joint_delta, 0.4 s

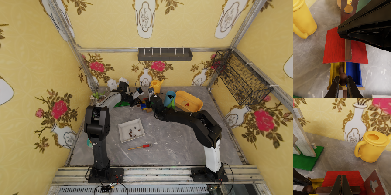R joints 41 120 80 20 21 8, 487 42 154, 90 31 -32, 32 -95 0, 0. L joints -10 120 95 -37 42 49, 467 112 121, 23 -72 -66, -94 -34 4, 12. Camera -59 61 802, 64 0 -77, -1 -100 -1

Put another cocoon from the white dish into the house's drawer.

R501509494459497499500 L499509489527498499498
